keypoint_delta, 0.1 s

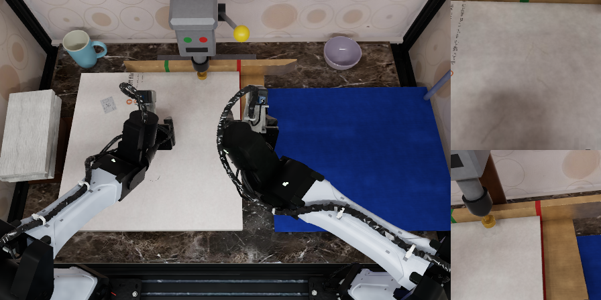R 31 661 355, -10 43 90, 99 15 4, 61. L -180 787 409, 8 59 81, 100 -8 -4, 60. Camera 942, -1 92 39, 100 1 0

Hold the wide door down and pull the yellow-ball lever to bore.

R502434496512489508505463512 L500500500496500500505500500
